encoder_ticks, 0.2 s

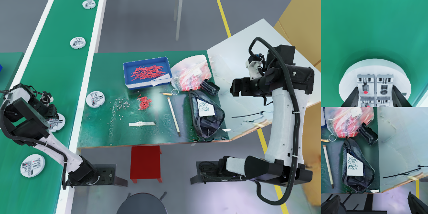R joints -13 78 99 -85 -6 -11, 274 -353 299, 45 1 -89, -1 -100 -1, 92. L joints 41 120 90 -61 1 32, 295 563 31, -1 -1 -100, 15 -99 1, 43. Camera -82 -19 855, 46 0 -89, -3 -100 -1
1898,2938,3175,1076,1980,1925,92,2509,3411,3068,1351,2054,2411,43

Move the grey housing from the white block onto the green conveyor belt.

1898,2938,3175,1076,1980,1925,92,2509,3413,3058,1364,2058,2410,32
